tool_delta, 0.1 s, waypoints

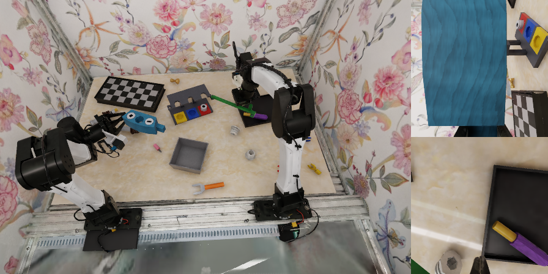R 139 735 628, -7 98 19, 95 1 31, 0. L -330 662 509, 77 3 64, -2 100 -2, 24. Camera 834, -2 85 53, 100 3 0

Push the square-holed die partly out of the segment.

R481489485498504501500 L500500500500499500476
